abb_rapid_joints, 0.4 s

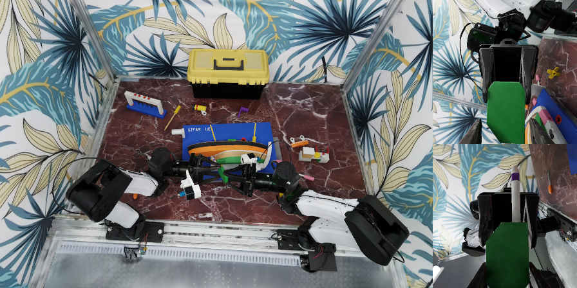R joints 44 66 13 52 -41 106, 148 -11 193, 8 100 -2, -32 1 -95, 37. L joints -33 83 15 71 59 70, 170 23 185, -4 -100 4, -32 -2 -95, 47. Camera -179 10 979, 50 2 -87, 5 -100 1
T_ROB_R: MoveAbsJ [43.5,66.1,13.2,51.7,-41.2,106.2], vmax, fine, tool0;
T_ROB_R: g_MoveTo 37.1;
T_ROB_L: MoveAbsJ [-32.7,82.6,15.0,70.8,59.3,70.0], vmax, fine, tool0;
T_ROB_L: g_MoveTo 47.0;

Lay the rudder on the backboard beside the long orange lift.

T_ROB_R: MoveAbsJ [50.0,64.0,23.4,22.1,-31.3,89.1], vmax, fine, tool0;
T_ROB_R: g_MoveTo 0.0;
T_ROB_L: MoveAbsJ [-18.4,66.8,7.3,63.9,61.2,54.5], vmax, fine, tool0;
T_ROB_L: g_MoveTo 46.7;
